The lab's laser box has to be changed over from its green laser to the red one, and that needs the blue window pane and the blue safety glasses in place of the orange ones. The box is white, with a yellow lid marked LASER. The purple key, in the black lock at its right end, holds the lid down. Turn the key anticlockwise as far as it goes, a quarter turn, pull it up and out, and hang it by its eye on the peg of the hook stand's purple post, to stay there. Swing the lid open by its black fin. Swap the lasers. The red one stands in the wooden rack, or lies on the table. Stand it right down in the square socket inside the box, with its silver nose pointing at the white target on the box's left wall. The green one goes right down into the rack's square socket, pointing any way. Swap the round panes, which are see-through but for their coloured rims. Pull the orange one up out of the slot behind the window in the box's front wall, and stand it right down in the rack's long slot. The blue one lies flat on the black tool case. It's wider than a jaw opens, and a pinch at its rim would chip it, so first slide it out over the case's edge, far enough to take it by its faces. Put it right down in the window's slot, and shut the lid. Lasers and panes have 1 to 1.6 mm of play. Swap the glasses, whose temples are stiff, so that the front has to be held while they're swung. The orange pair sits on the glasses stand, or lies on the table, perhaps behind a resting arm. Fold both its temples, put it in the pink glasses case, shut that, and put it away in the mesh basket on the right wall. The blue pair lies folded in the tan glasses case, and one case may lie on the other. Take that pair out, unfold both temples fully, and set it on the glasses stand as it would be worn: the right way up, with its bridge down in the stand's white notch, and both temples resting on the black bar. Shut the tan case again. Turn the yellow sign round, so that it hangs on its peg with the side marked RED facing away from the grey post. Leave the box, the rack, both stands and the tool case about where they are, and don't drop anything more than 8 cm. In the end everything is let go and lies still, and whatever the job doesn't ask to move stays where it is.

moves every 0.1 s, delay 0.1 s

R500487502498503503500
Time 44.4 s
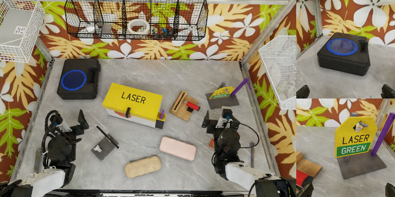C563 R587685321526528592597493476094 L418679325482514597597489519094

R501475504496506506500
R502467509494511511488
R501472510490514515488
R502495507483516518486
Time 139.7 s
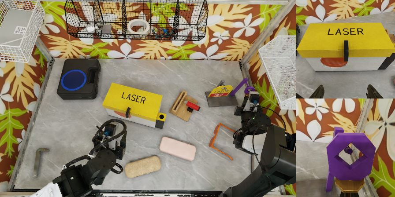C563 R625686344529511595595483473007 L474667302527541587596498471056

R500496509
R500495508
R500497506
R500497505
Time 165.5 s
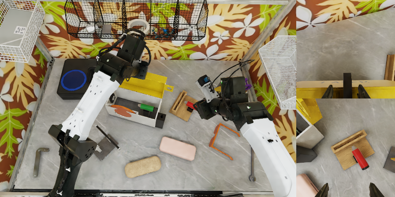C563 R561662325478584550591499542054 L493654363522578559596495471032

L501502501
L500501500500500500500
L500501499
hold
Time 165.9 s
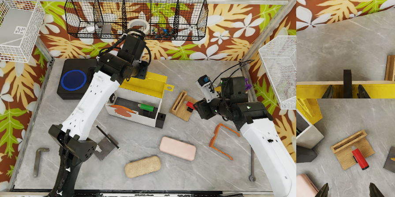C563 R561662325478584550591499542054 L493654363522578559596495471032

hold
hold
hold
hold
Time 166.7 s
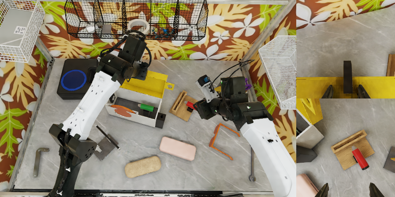C563 R561662325478584550591499542054 L493656363521579558596495471033

L500492499
L500492499
L500492499
L500492499
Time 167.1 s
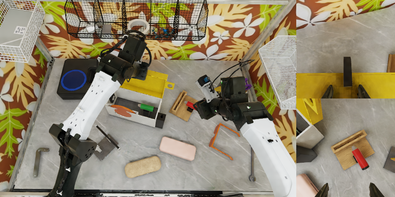C563 R561662325478584550591499542054 L493656363521579558596495471033

L500492499
L500492499
L500492499
L498480492502501498500
L495468485502501498500
L492468475498497495500
L491474469494492493500
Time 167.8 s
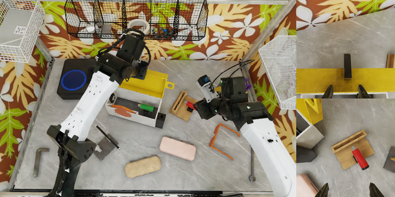C563 R561662325478584550591499542054 L492651361522577559596494472033

L490495466488487492500
L490514467483483492500
L493529468479481492500
L495533469478480492500
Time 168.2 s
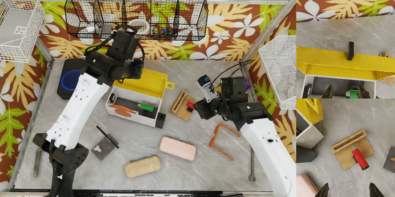C563 R561662325478584550591499542054 L488644353522579557598485485033

L497530470478480491500
L496526469479479491500
L496523470479479490500
L497524470479479490500
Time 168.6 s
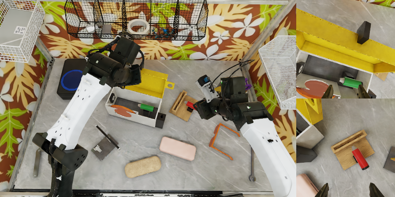C563 R561662325478584550591499542054 L487651346518587546597475508033

L498524473478479491505
L498524474478478491505
L498524477478478491500
L500528479477478491500
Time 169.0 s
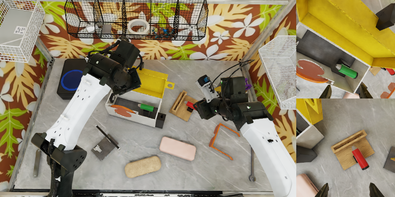C563 R561662325478584550591499542054 L488654338520592534588468534037

L500531481476478492500
L499534484475478492500
L500538487475478493500
L502539488474478493500
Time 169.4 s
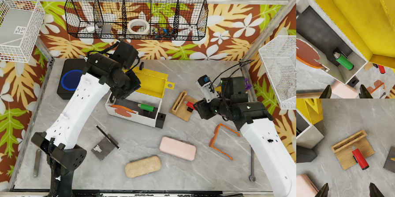C563 R561662325478584550591499542054 L489656335524594525577465553037

L504539489474478493500
L504539490473478493500
L506537492474478492500
L506535494474478492500
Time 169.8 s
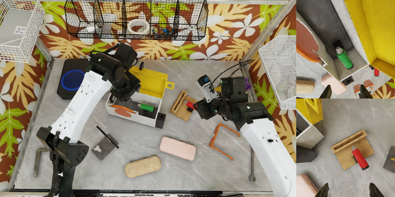C563 R561662325478584550591499542054 L491662333529595514562471573037

L508533495474478492500
L509533496474478492500
L510534496473478492500
L510535494472478492500
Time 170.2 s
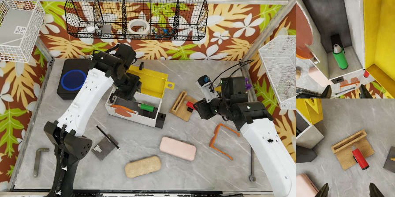C563 R561662325478584550591499542054 L494666335537593505542478588037

L509534494477484495500
L508532492481489498500
L507530492485494500500
L505531491487497501500
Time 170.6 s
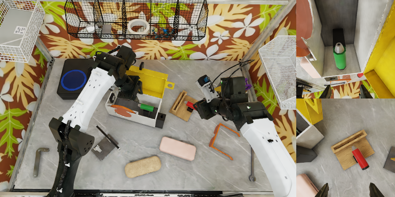C563 R561662325478584550591499542054 L497670336543590498527489596037

L505533491488498502500
L504534490488499503500
L504532491488499503500
L505531491488499503500
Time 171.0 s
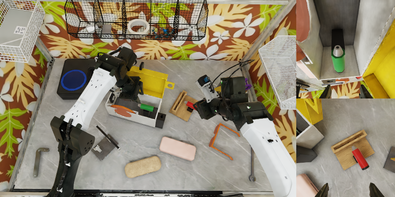C563 R561662325478584550591499542054 L498672336543590497525491596037

L504529490489499503500
L503524489490500502500
L503520489491500502500
L502519488491500502500
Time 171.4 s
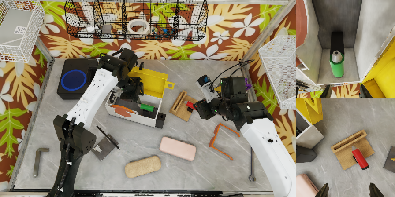C563 R561662325478584550591499542054 L498675337543590496525493597037

L502519488491500502500
L502519487491501502500
L502518487491501502500
L502517487491501502500
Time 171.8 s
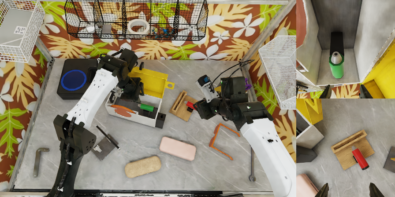C563 R561662325478584550591499542054 L499676337543590496525493597037

L502517487491501502500
L502517487491501502500
L502517487491501502500
L502517487491501502500
L501517488491500502500
L500515491492500503500
L498511494494500502500
L498506497497499501500
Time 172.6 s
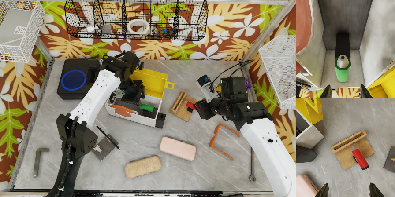C563 R561662325478584550591499542054 L499679334542590490525499597037

L499501498
L499500498
L499497500
L500495500
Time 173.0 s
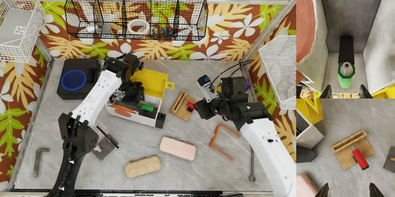C563 R561662325478584550591499542054 L499681333541590487525502597037

L500494501
L500493501
L500493500
L500493501
L500493500
L500493500
L500493501
L500493501
L500493501
L500493501
L500493500
L500493500
L500493500
L500493500
L500493500
L500493500
L500493501
L500493500
L500493500
L500493500
L499493500
L500493500
L500493500
L499493500
L500493500
L500493500
L500493500
L500493500
L499493500
L500493500
L500493500
L500492501
L500492501
L500492501
L500492501
L500492501
L500492501
L500492501
L500493500
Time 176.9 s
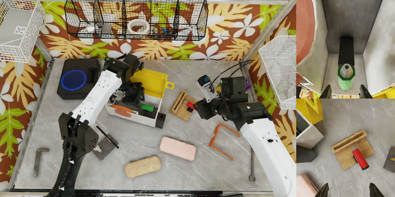C563 R561662325478584550591499542054 L499681334541590488525502597037

L499494500
L499495499
L499496499
L499496499
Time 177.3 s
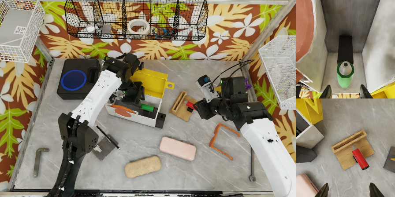C563 R561662325478584550591499542054 L499681334541590488525501597037

L499497499
L499498499
L499498499
L499498499
L499498499
L499498499
L499498499
hold
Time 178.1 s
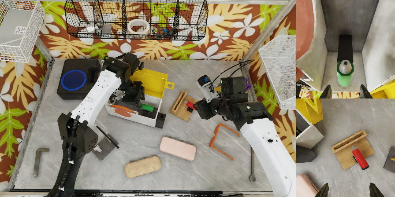C563 R561662325478584550591499542054 L499680334541590489525501597037

hold
L499502500
L500503500
L500502500
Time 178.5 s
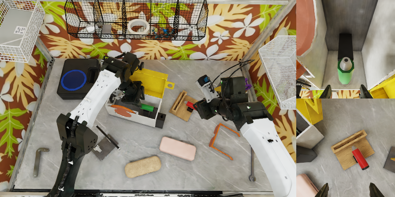C563 R561662325478584550591499542054 L499679334542590489525500597037

L504504499500501499500
L509506497500502498500
L512511497
L513512498502502498500
L512512500502501498500
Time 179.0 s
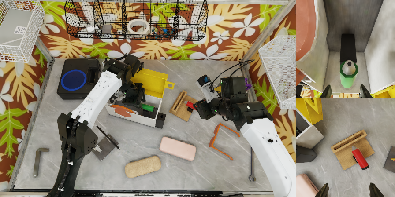C563 R561662325478584550591499542054 L501682332542590487526502596037

L508507503503500498500
L508504505503500498500
L507505504
L507507502
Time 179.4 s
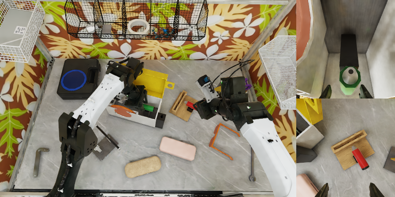C563 R561662325478584550591499542054 L502684332543590488526501596037

L507510501
L507510500
L506506502
L504503502
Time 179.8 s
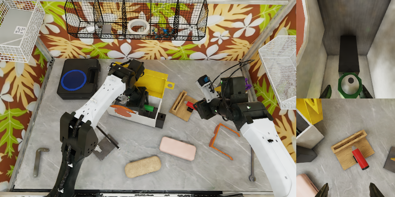C563 R561662325478584550591499542054 L504687331543590487526501596037

L503501503
L502501502
L502501501
L502501501
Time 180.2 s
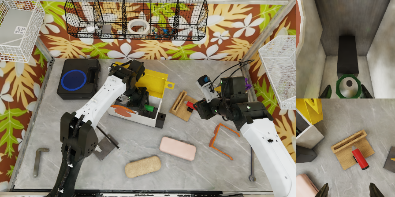C563 R561662325478584550591499542054 L504688331543590488526500596037

L502500501
L502500501
L502500501
L502500501
L502500501
L502500501
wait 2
L502500501501500500463
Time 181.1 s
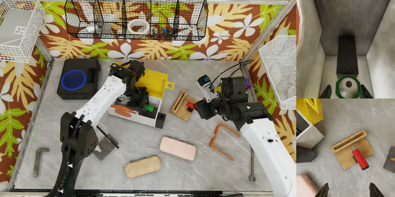C563 R561662325478584550591499542054 L504688332543589488526500596037

L501500501501500500463
L500500500500500500478
L500500500500500500478
L500500500500500500478
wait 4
R502507503500495498500 L500493500
R504514506500491496500 L500486500
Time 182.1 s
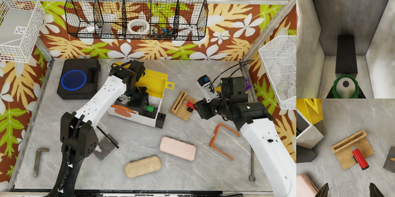C563 R561662325478584550591499542054 L505688332543589489526500596024

R507524510499484493495 L500479500
R510532513499479491495 L500475500
R511534515500475490494 L500473498501500500490
R509532516502472490500 L499475495501499501490
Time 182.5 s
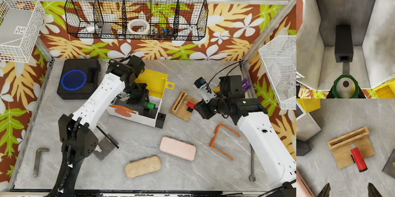C563 R564671329477588542582494556049 L505677333546589493526494596024

R508529518503471490500 L497477491500498501490
R508527519504471491500 L496471491501497501490
R503528518504477493500 L487462492505497500490
R497530516503483496500 L478454493507497499490
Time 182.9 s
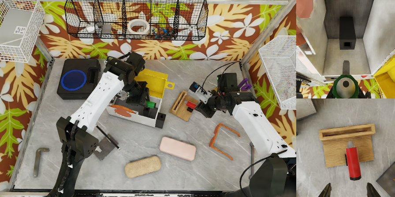C563 R567680335476590537567488573048 L505673330545589492525496597024

R494523512503489498500 L476461493506498499490
R496513508502493499500 L470470495505498500490
R496505503501496500500 L462482497504498501490
R496503500500497501500 L457486497503498502490
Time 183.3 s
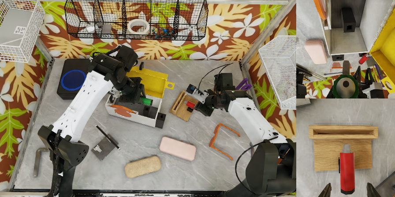C563 R567686340476590537559484579048 L499659327547588498523490597024

R497503498 L455484497505499501490
R497504498 L456481497507499500490
R497504497 L456483495507500500490
R497504497 L456487496508500499490
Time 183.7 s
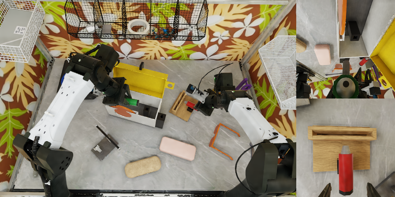C563 R567686340476589537558482580048 L486654324547588501519488597024

R497504497 L455492496508501499490
R497504497 L455495496507501499490
R497504497 L459497498508502498490
R497504497 L465500499508502498490
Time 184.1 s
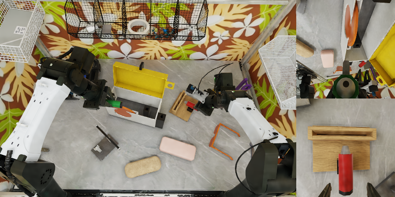C563 R567686340476589538558482580048 L470651320546588507516484597024

R497504497 L471502499507503498490
R497504497 L477502501506503498490
R498504497 L481501503506503498490
R499503497 L488501504505503498490
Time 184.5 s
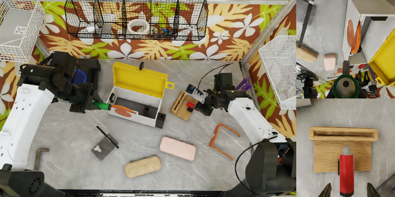C563 R566687340474589537557483580048 L461652318547588510516480597024

R499502497 L490501503505502499490
R499501498 L491500504504502499490
R500501498 L489500503504501499490
R500501498 L488500504504501499490
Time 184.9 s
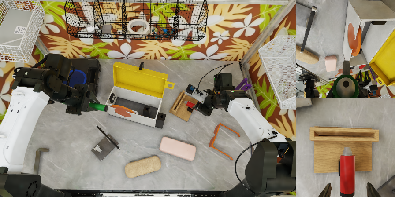C563 R566687340474589537557484580048 L458652318548587512516478596024

R500501498 L489502502503501499490
R500501498 L489501503503501499490
R500501498 L491501504503501498490
R500501498 L494500504503501499490
